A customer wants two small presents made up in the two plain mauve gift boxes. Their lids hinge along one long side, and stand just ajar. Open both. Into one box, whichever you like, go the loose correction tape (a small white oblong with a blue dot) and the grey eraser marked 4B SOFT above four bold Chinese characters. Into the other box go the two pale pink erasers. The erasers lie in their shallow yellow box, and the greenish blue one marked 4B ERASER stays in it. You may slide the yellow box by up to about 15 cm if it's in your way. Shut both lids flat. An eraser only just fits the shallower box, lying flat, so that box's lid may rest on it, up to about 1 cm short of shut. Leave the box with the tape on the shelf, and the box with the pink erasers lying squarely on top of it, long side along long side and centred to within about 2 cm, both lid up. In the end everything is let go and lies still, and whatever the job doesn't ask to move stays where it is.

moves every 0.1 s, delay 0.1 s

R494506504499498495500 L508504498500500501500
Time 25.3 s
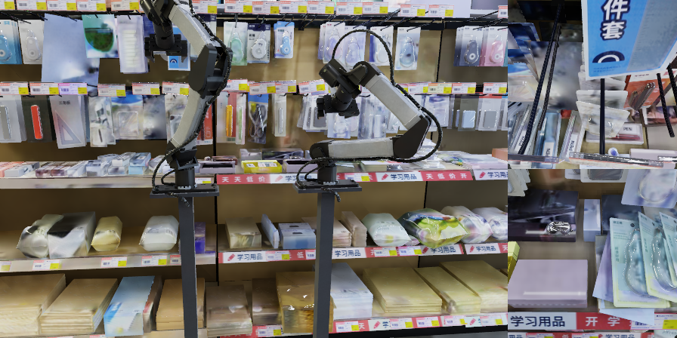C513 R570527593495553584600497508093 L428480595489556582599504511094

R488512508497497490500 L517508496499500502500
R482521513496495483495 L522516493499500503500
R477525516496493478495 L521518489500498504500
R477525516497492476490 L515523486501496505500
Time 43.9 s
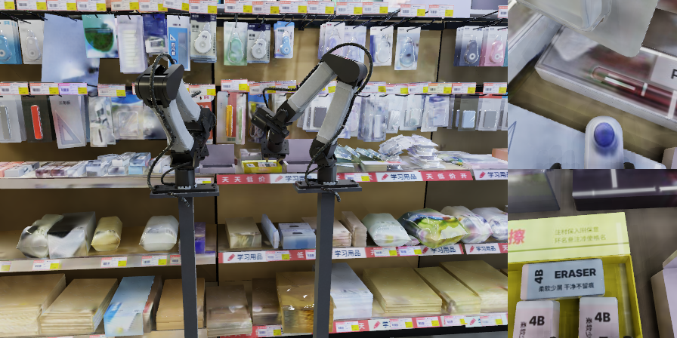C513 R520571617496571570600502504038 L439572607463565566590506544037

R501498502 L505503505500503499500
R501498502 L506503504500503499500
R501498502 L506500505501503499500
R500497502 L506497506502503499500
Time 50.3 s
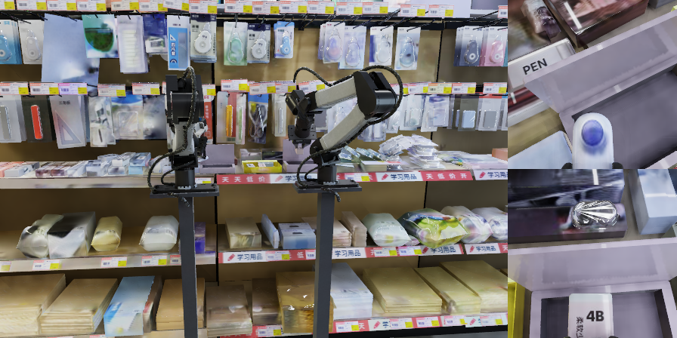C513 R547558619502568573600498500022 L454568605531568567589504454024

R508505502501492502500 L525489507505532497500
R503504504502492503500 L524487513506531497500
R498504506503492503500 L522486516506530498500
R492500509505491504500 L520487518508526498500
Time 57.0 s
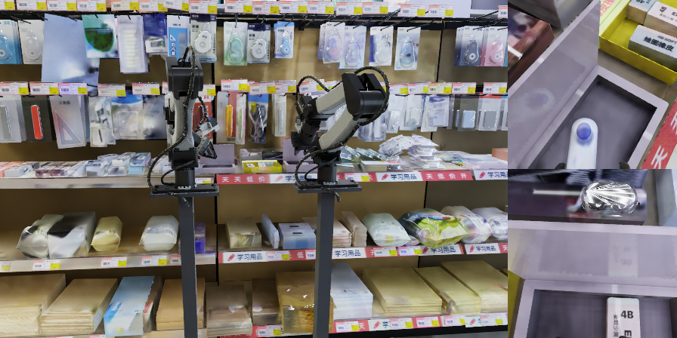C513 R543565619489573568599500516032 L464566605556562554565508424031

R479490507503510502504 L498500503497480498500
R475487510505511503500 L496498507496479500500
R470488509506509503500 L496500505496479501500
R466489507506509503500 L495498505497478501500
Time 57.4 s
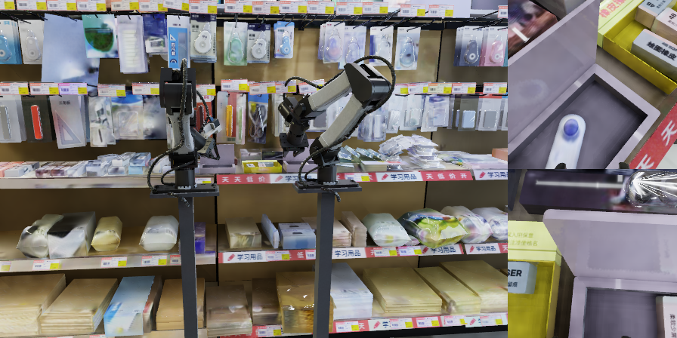C513 R534566618490574566599500515035 L466566604550563559574505432031

R466488506507510503500 L493499506496476502500
R466486506507510504500 L492500506495477502500
R466488505508510505500 L492500506495475501505
R470491503507511504500 L491500506496475501505
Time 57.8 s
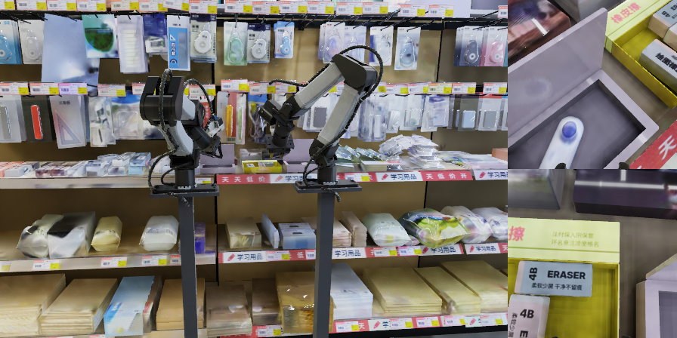C513 R521567617491574567599500514035 L468566603540565564582505444032

R473493501507510504500 L492496506499476500500
R483492503506509503500 L491494507500480500500
R487491506507509505500 L491493507501479500500
R489492506508508505500 L493492507501480500500
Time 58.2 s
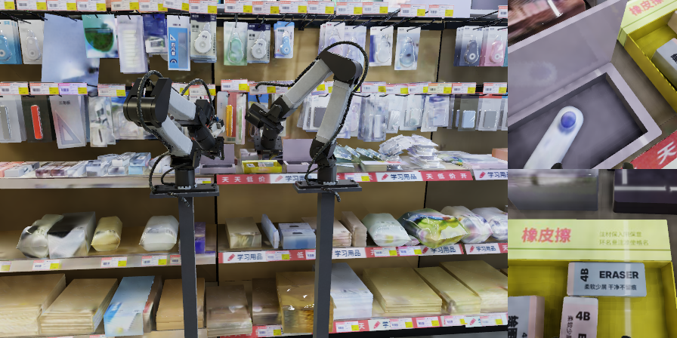C513 R512568616491572569599502510035 L468567603528569567591504458036

R487493505508506505500 L496491506502481500500
R488493505507506504500 L494489508502482500500
R491492506507506504500 L493487509503483499500
R497493505505505501500 L494485510504487499500
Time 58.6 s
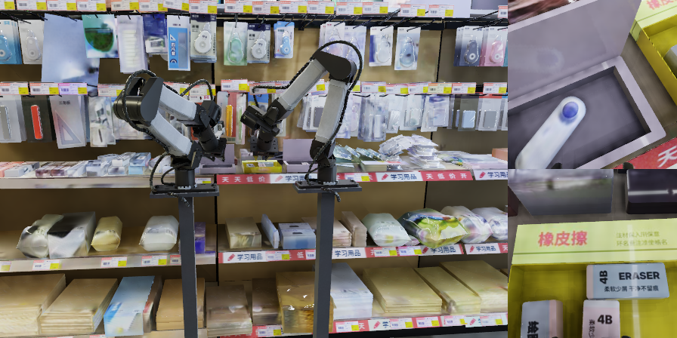C513 R508569616490570571600505508035 L468568601521571567594504467036

R502495503504504499500 L496485510505490499500
R506497502502503497500 L497485510505493499500
R507499501501503497500 L498485510505494499500
R507499501501503496500 L498485510505495499500
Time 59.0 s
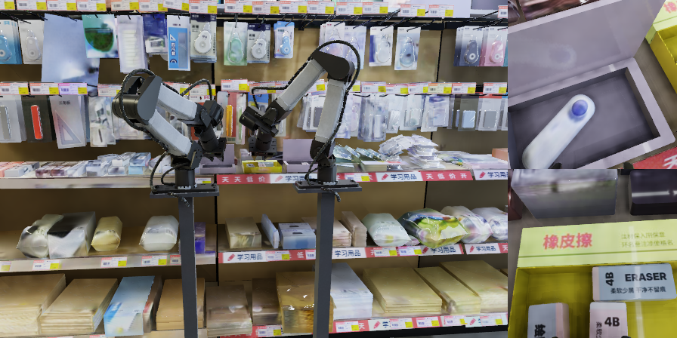C513 R508569616490569571600507507035 L467568601517571569596504473036

R507499501501503496500 L499486509504496499500
R507499501501503497500 L499486509504496499500
R506498502502503497500 L500486509504497499500
R506498502502503497500 L500486509504497499500
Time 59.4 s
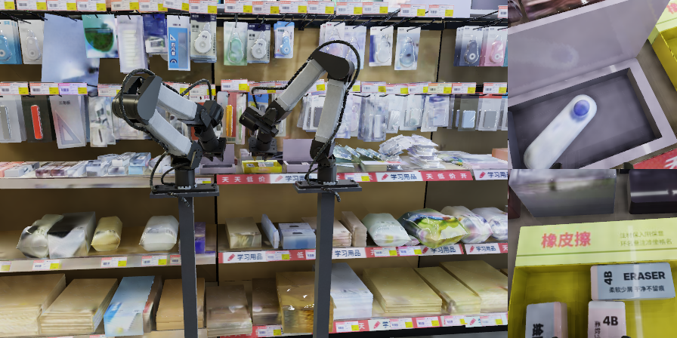C513 R508569616491569571600506507035 L467568601516571569596504474036

R506498502502503497500 L500486509505497499500
R506498502502503497500 L501485509505497499500
R506498502502503497500 L500485509505497499500
R505498502502502497500 L500485509505497499500
R504497501 L500485509505497499500
R501497501 L500485509505497499500
R500497501 L500485509505497499500
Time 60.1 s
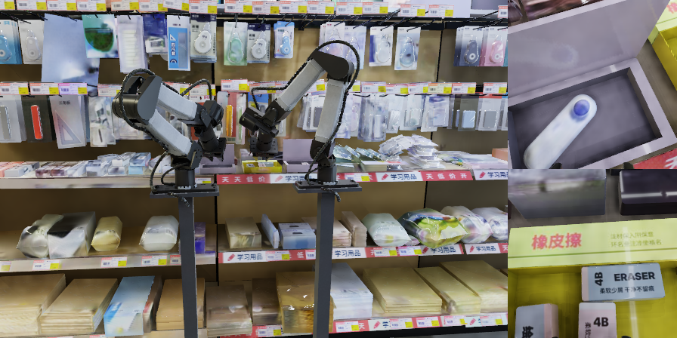C513 R509569616494569572600503506035 L467568601516571569596504474036

R499497501 L500485509505497499500
R499497501 L500485509505497499500
R499497501 L500485509505497499500
R499497501 L500487508504497499500
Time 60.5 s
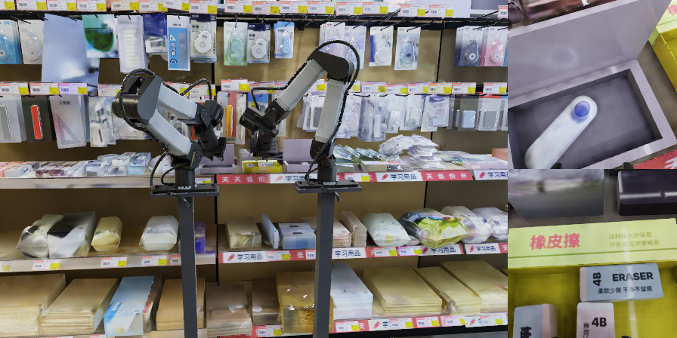C513 R509569616494569572600503505035 L467567602516570569597504474036

R499497500 L500491506503498499500
R499498500 L500495504
L501498502
L501498502
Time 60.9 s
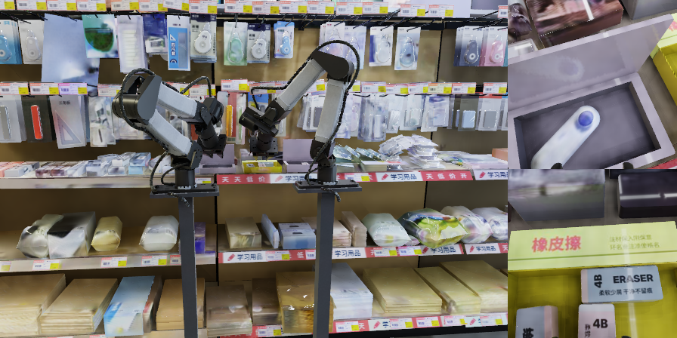C513 R509569616494568573600503505035 L467565603515569571597504476036

L501498502
L501498502
L501498502
L501498503
L501498502
L501498502
L501497502
L501497503
R501503499499501499500 L501497503
R501506497499502497500 L501497502
R501507498499501497500 L502497502
R502506499 L501497502
R505507500498501498500 L501497503
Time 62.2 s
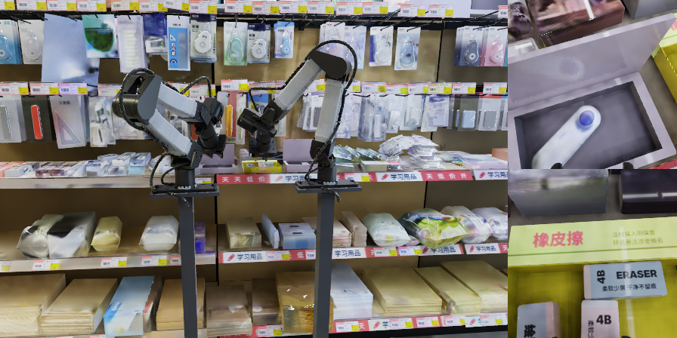C513 R509570616496569572600501505035 L467565603515569571597504476036

R505509500498501497500 L501497503
R506512499498501496500 L501497502
R506513499497500495500 L502497502
R506513499497501496500 L502497502
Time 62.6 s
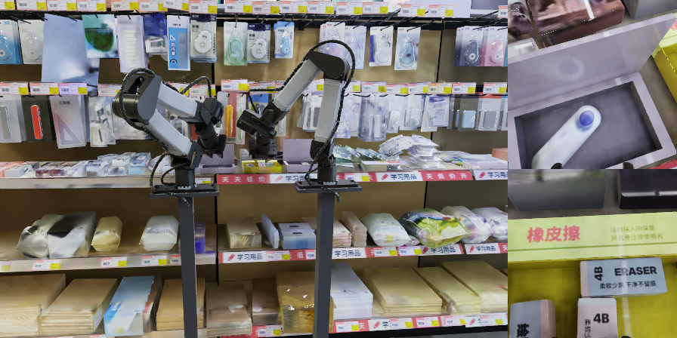C513 R509572615498570571600499505035 L467565603515569571597504476036

R506512499498501496500 L502497502
R505509499498500497500 L501497503
R504506500 L501497503
R504504500 L501497502
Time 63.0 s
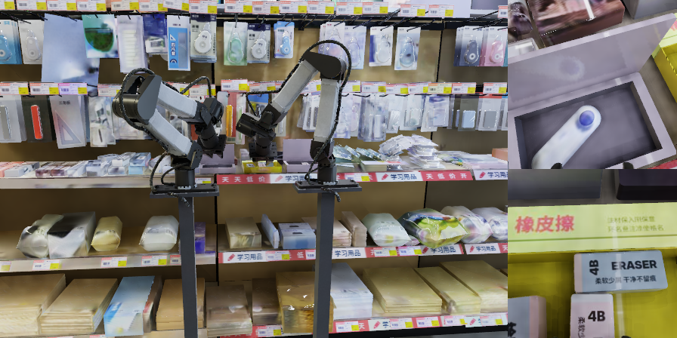C513 R510574615499571571600496505035 L467565603515569571597504476036

R503504500 L501497502
R503504500 L501497502
R503504500 L501497502
R503504499 L502497502
R503504499 L502497502
R503504499 L501497502
R503504499 L501497502
R503504499 L501497502
R503504499 L501497502
R503504499 L501497503
R503505499 L501497502
R502506499499500498500 L502497502
R500504499 L502497502
R499502499 L501497502
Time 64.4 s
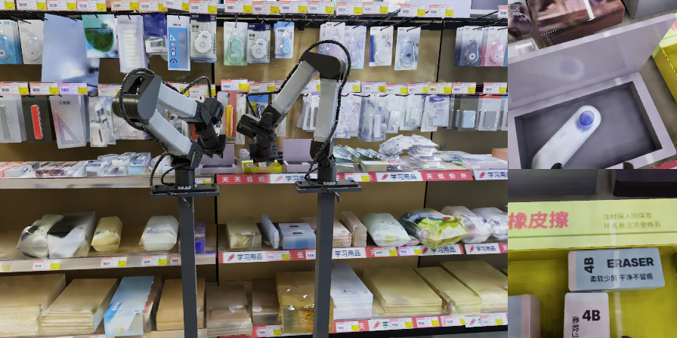C513 R511575615501571570600494504035 L467565603515569571597504476036

R499500500 L501497502
L501497502
L501497502
L501497503
L501497502
L502497502
L502497502
L501497502
L501497503
L501497502
L501497502
R499499500500500500495 L501497502
R499499500500500500495 L501497503
R499499500500500500490 L501497502
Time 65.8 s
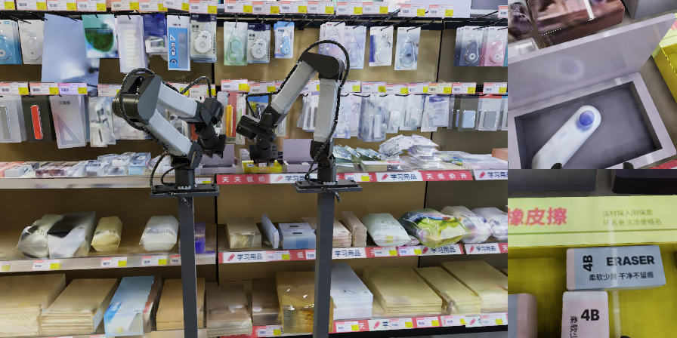C513 R511576615501571570600494504032 L467565603515569571597504476036

R499499500500500500490 L502497502
R499499500500500500490 L502497502
R499499500500500500490 L502497502
R499499500500500500490 L501497502
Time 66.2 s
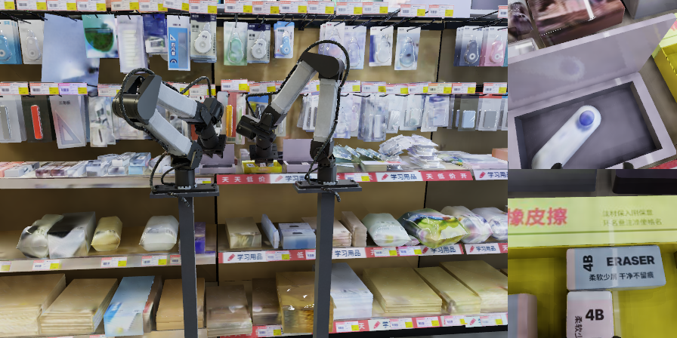C513 R511576615501571570600494504024 L467565603515569571597504476036

R499499500500500500490 L501497503
R500499500500500500495 L501497503
R500499501500500500495 L501497502
R500486501500500500495 L502497502
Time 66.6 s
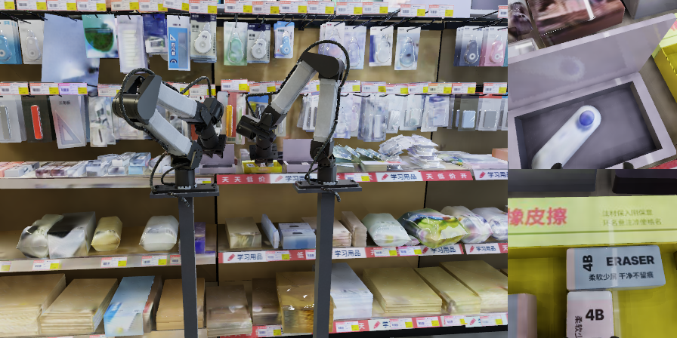C513 R511576615501572570600494504023 L467565603515569571597504476036

R499472501500500500505 L502497502
R504462502501499502500 L501497502
R511459502502498503500 L501497503
R526465502502498502500 L511495507502497499500
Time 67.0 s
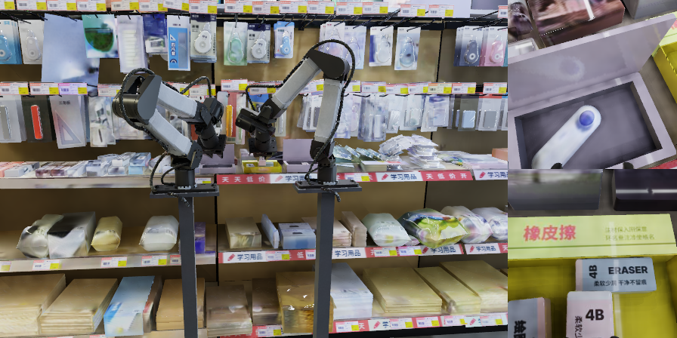C513 R510566616499570571600497505023 L467565603515569571597504476036

R534471502502497501500 L521493511503496498500
R529483501501497500500 L521492512503496498500
R531493499500496498500 L525488514505491497500
R532498498499496497500 L530485515506488496500
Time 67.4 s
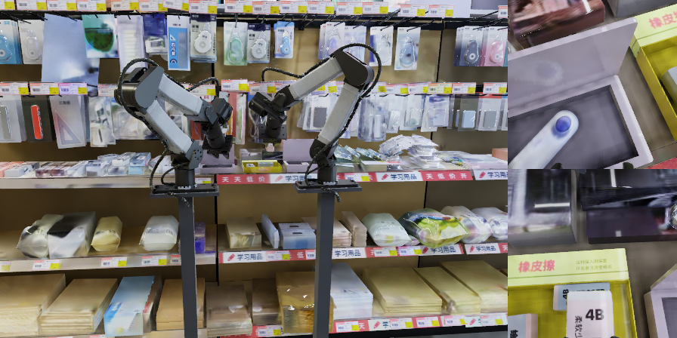C513 R519556618495567574600502504023 L473566604512571569597505477036

R534498498499496497500 L535483514506488496500
R535500499500496498500 L535486516506484495500
R534506499500496498500 L532491515507481496500
R530512498499496497500 L528492514507482495500
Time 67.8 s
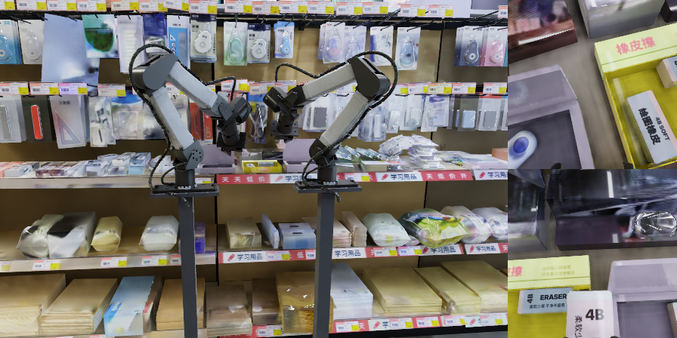C513 R532554619497566575600502503023 L487563608508569572599505484036

R524518498498495498500 L525500514506481495500
R517520499498494499500 L518506514504481495500
R514522501499494500500 L516511513502482497500
R505515502500494501500 L510508508502487497500
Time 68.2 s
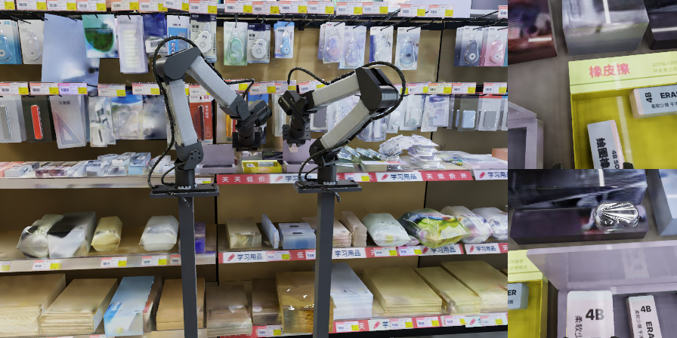C513 R542560618500568573600499502023 L497565612499567574600502500036

R497508506503493504500 L507506507503489497500
R492503509505494505500 L504507505503491497500
R492503511506495506500 L505509505503492498500
R492501511506495506500 L505508505503494498500
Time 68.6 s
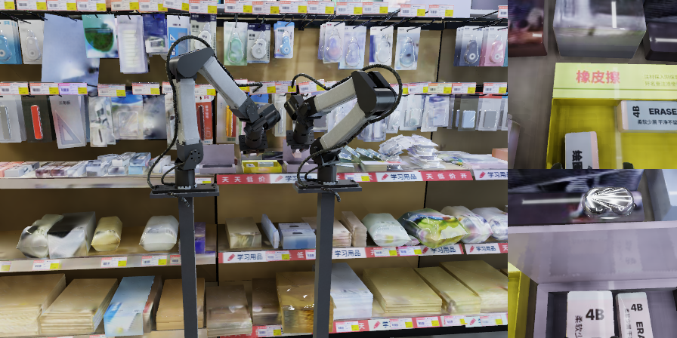C513 R543563619498569573600499504023 L500567613496567574600498508036

R493500510506496505500 L503505504503495499500
R494500506504496503500 L499504502502497501500
R495502502502497502500 L495506499500498503500
R497503500500498501500 L492508497498499505500
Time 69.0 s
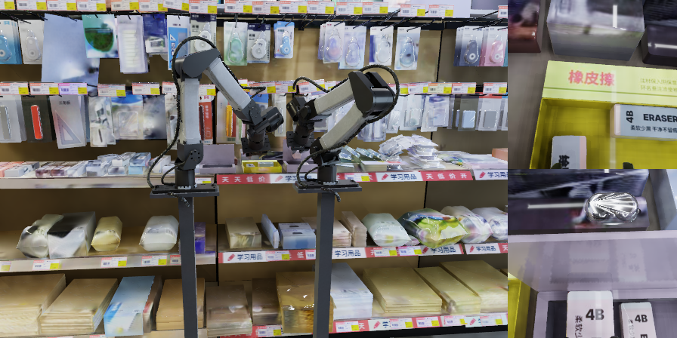C513 R543564620495567574600501506023 L502568614495566575599495511036

R499505499 L491509496498499506500
R499504499 L491509496498499506500
R499504499 L491509497498499506500
R498503499 L492508497498500505500
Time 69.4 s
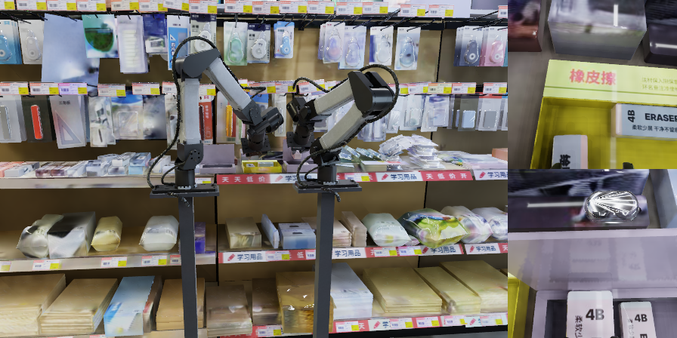C513 R543564620495567574600501506023 L501568614495566575599495511036

R498503499 L492507497498500505500
R498503499 L492507497498500505500
R498503499 L493507496498500505500
R498502500 L493507496498500505500
R497502500 L493507496498500505500
R497501500 L493507496498500505500
R497500501 L493507496498500505500
